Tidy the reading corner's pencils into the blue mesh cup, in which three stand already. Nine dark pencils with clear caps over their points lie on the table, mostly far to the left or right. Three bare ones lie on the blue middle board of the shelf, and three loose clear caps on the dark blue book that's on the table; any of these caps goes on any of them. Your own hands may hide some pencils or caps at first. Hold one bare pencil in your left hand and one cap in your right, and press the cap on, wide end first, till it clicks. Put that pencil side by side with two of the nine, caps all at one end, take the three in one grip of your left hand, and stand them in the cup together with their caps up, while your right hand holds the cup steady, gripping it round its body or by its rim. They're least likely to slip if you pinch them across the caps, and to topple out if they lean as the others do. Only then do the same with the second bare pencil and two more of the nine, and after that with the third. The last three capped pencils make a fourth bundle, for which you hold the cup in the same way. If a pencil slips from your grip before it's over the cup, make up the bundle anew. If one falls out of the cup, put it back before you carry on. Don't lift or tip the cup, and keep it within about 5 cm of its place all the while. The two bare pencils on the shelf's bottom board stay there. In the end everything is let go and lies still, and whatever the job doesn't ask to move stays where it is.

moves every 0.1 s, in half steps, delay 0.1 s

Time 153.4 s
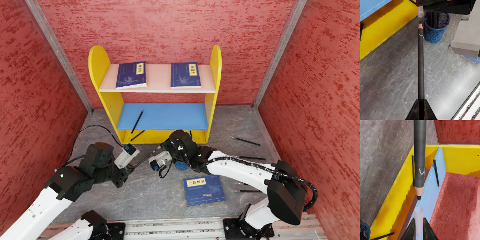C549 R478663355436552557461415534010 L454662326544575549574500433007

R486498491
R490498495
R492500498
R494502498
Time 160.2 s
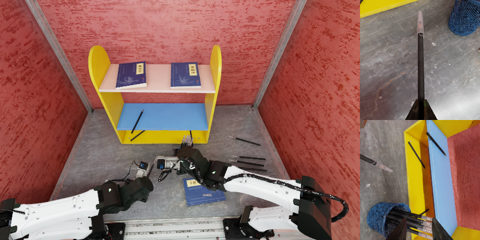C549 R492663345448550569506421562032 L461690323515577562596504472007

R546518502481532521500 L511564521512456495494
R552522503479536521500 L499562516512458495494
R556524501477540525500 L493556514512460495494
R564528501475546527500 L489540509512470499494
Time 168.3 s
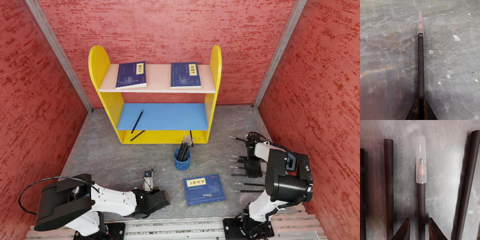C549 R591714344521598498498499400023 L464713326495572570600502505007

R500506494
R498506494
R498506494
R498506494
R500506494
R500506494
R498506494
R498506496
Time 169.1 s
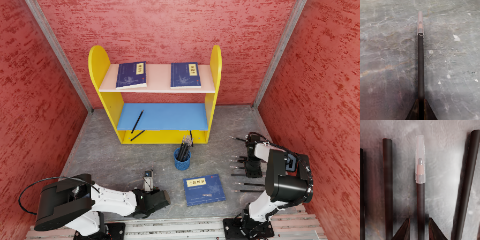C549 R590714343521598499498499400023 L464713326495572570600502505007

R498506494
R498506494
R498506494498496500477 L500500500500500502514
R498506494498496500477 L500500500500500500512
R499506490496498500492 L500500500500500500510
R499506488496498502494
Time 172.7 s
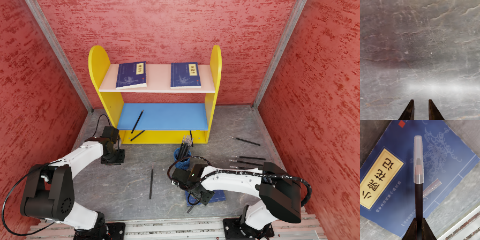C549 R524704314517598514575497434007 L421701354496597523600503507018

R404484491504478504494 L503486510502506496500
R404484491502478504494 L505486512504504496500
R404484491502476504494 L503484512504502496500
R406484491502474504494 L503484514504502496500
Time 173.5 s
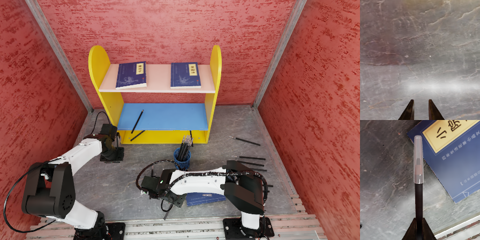C549 R493704312508598518590500457007 L420699355498597523600501504018

R434484539502462496494
R454484534502470496494
R465484550502470498494
R475484567502470496494
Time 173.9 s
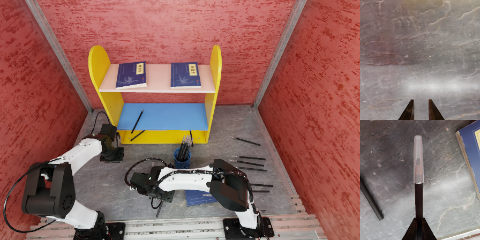C549 R482704315506598519596500472007 L420699355499597523600500504018

R470484585504468498494
R470486585504468500494
R479486565502472500494
R479488555502474500494
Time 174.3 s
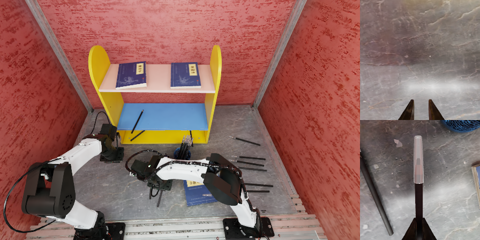C549 R480704327505598519599498484007 L420699355499597523600500504018

R476490547502476502494
R478494541502478502494
R480494535502480502494
R481490527504486504494
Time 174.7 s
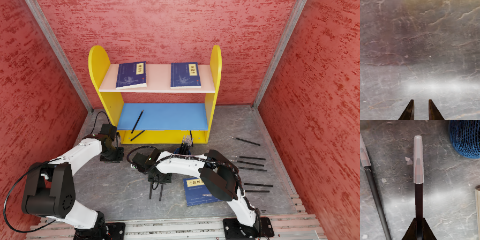C549 R479705333505598519600496494007 L420699355499597523600500504018

R479492523504488506494
R479494521504490508494
R479500521504490506494
R481504519502490506494
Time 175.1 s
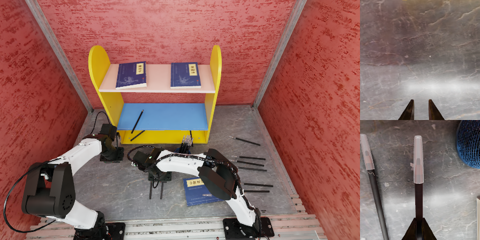C549 R478706335504598520600496500007 L420699355499597523600500504018

R485508517502490504494
R485504515502492504494
R489498513502496504494
R491498510
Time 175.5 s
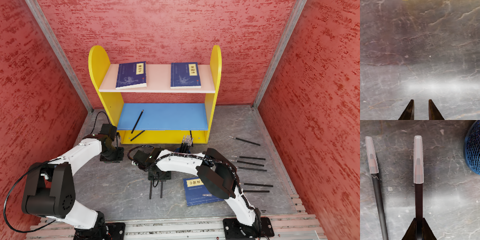C549 R477708336502598520600497504007 L420699355499597523600500504018

R492496508
R492496508
R492496508
R494496508
R494494506
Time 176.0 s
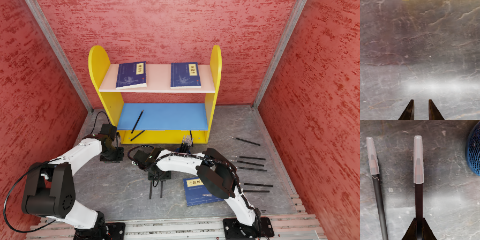C549 R477708337502598520600497504007 L420699355499597523600500504018

R492494504
R492494504
R492494502
R494494502
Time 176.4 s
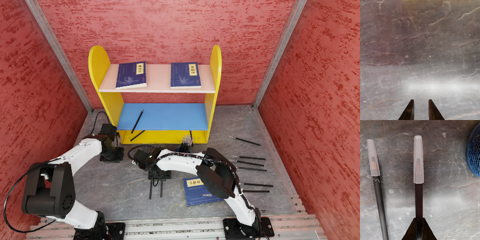C549 R477708337502598520600497504007 L420699355499597523600500504018

hold
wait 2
R500510500
R500520500
R500526502
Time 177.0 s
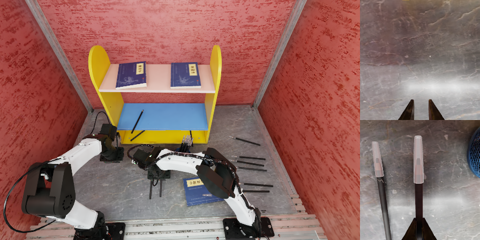C549 R476708338500598521600499504007 L420699355499597523600500504018

R502530500
R506530498
R510532497
R512532497
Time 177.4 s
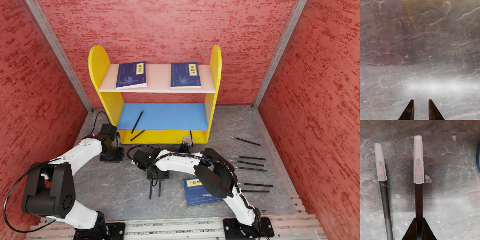C549 R474710338499598521600500504007 L420699355499597523600500504018

R512532497
R512526497
R512520497
R512516495
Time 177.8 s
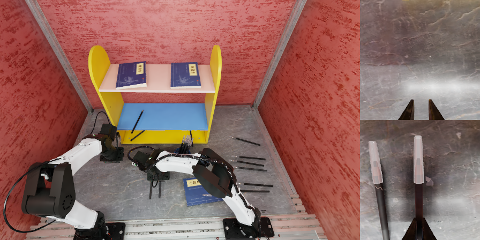C549 R474712338499598521600500504007 L420699355499597523600500504018

R512514495
R514514495
R512512495
R508506498
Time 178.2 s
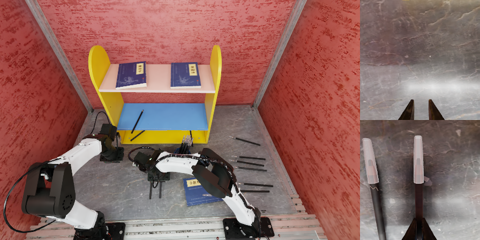C549 R475713338500598521600499504007 L420699355499597523600500504018

hold
hold
hold
R500500500500500500514
R500500500500500500513
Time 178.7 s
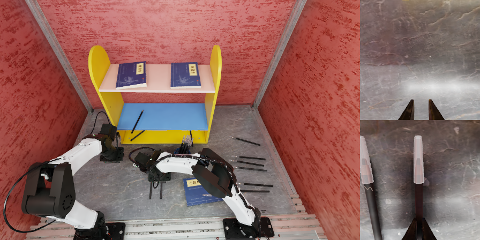C549 R476714338501598520600499504008 L420699355499597523600500504018

R500500500500500500510
hold
hold
hold
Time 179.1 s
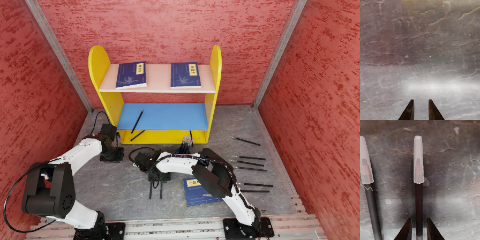C549 R476714338501598520600498504019 L420699355499597523600500504018

R500490500
R500480500
R500468500
R500456500500498500500
R508426498500490502500
R518398499502484504500
R552374493502476506500
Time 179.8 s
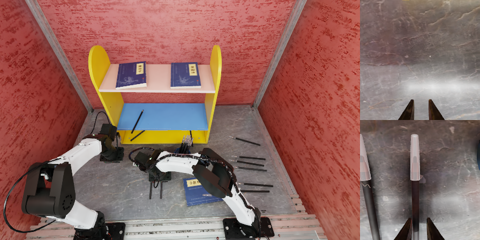C549 R477712337503598519600496507019 L420699355499597523600500504018

R581358488504472506500
R609368482502468504500
R617382480500466500500
R607412485500468498500
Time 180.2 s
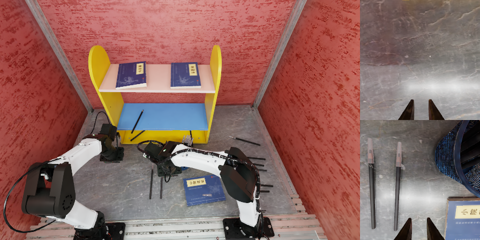C549 R490693337497598520598499518019 L420699355499597523600500504018

R595432491498468498500
R588446495498470498500
R562460493498476498500
R562464499500476500500
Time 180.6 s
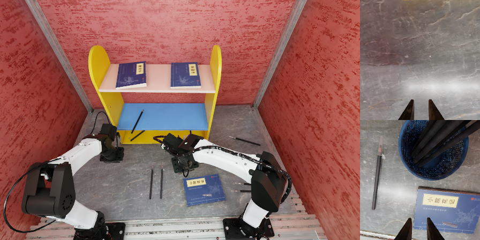C549 R505684337495598519595499530019 L420699355499597523600500504018

R568468505500476500500
R583470512500476500500
R564470509500480502500
R557476513500476502500
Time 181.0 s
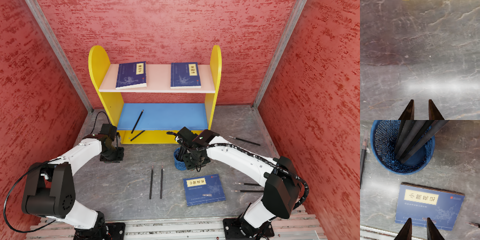C549 R516681340495598518593498537019 L420699355499597523600500504018

R559484517500474502500
R573488524500472502500
R557486517502478502500
R551484517504474504500
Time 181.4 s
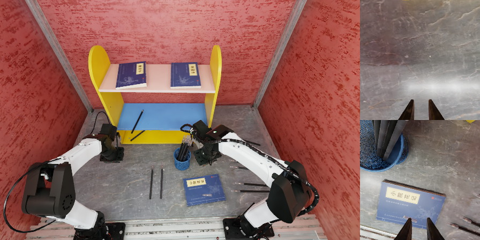C549 R526680344494598517590498543019 L420699355499597523600500504018

R555486519502472504500
R567486527502472506500
R551484523504476504500
R547486518504472504500
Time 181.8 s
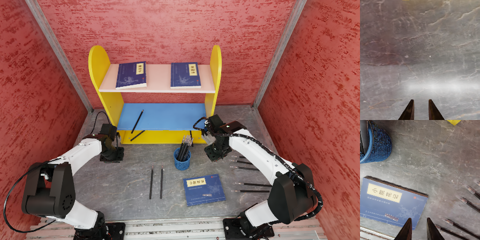C549 R539680350493598516587499550019 L420699355499597523600500504018

R549486521502470504500
R565486527502472506500
R549486521502476504500
R541488526502474504500
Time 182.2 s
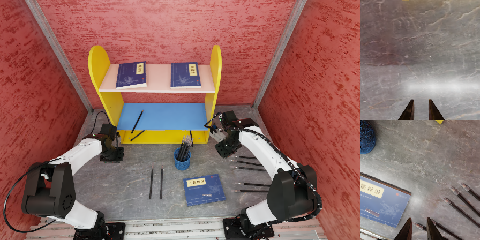C549 R549680354491598515583499556019 L420699355499597523600500504018

R542490534504472506500
R554490545504472506500
R542490536504478504500
R534494540506474504500
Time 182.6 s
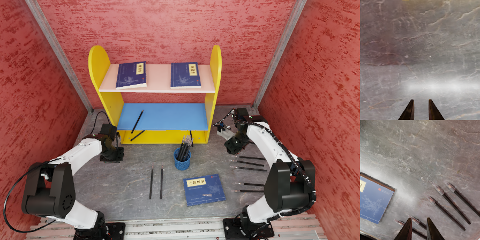C549 R561682359490599512578500563019 L420699355499597523600500504018

R536498544506472506500
R545504552506472506500
R551510561506472506500
R545512564508466504500
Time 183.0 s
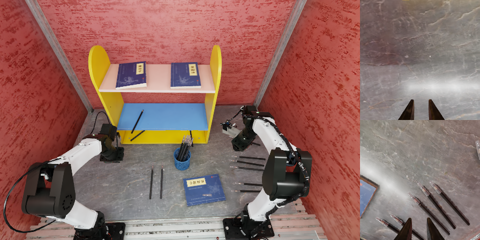C549 R569685365488599510571502570019 L420699355499597523600500504018

R535510562508468504500
R535514564508468504500
R535516564508468506500
R533516562508472506500
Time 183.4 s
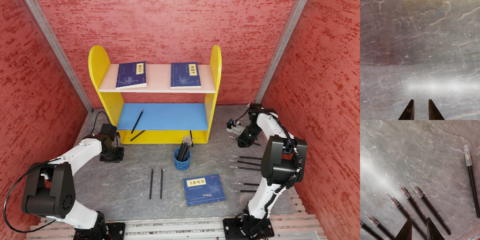C549 R578690374486599508562503579019 L420699355499597523600500504018

R533520560508472506500
R533520562508472504500
R529518560506474504500
R529518558506476504500
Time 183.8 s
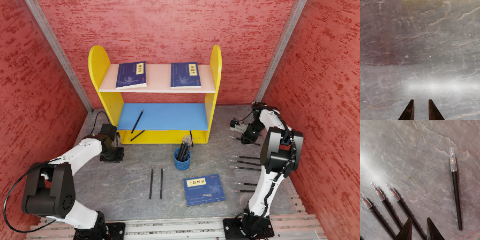C549 R584696382484599507553503585019 L420699355499597523600500504018

R525516549504478506500
R522512541504480506500
R516508531502482506500
R505502516500486506500
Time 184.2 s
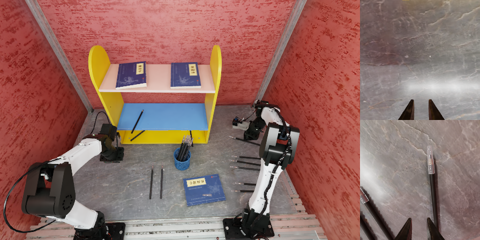C549 R592702392484598508544500590019 L420699355499597523600500504018

R501498512498488506500
R499498510498490506500
R501498510498492506500
R500498506498492508500
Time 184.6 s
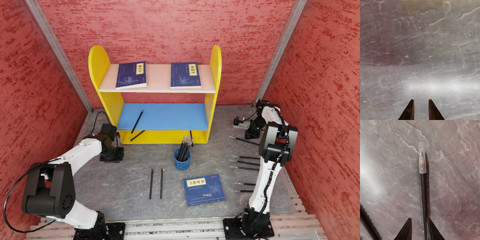C549 R594703395484598508539499592019 L420699355499597523600500504018

R500498506498494508500
R500496506498494508500
R498496506498494506500
R494494502498496506500
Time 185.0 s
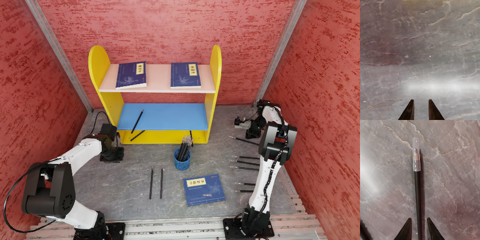C549 R596705397483598507536499593019 L420699355499597523600500504018

R490492497498496506500
R490490495498498506500
R490490495498498506500
R490490495498500506500
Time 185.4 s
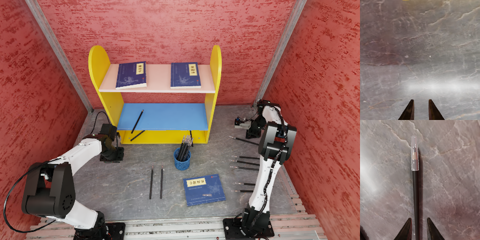C549 R596706398483598507535499594019 L420699355499597523600500504018

R490490497498500506500
R490490497498500506500
R492494498
R494498496
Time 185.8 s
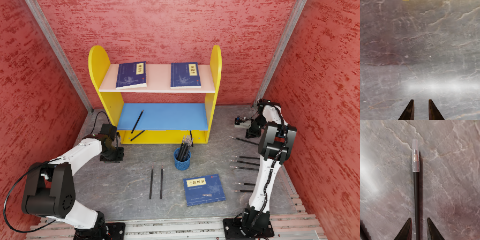C549 R595704398482598506534500594019 L420699355499597523600500504018

R496502496
hold
hold
hold
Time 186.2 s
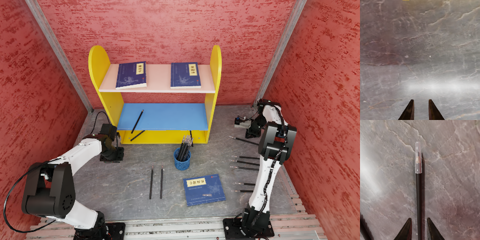C549 R595704397480598506534501594019 L420699355499597523600500504018

R498520502
R498534502500498500500
R496540502
R496544502
R496536506
R498530508
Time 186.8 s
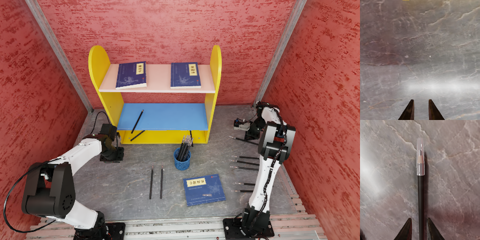C549 R595709397480598504534503594019 L420699355499597523600500504018

R498524508
R498524504
R496524504
R496526504
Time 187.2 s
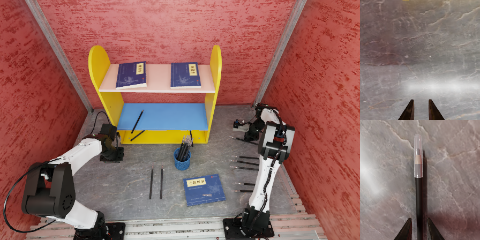C549 R595712397480598505534502594019 L420699355499597523600500504018

R496526504
R498520502
R498514502
R498510502
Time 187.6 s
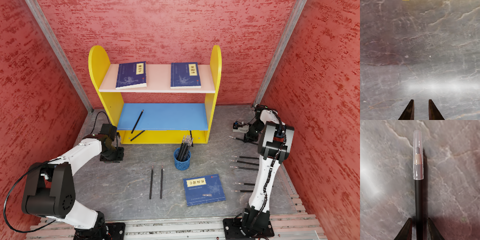C549 R595714397480598505534502594019 L420699355499597523600500504018

R496510502
R496510502
R496510502
R498510500
R498510500
R498510500
R498510500
R498510500
R498510500
R498510500
R498510500500498500481
R498510500500498500481
R496510494498498500494
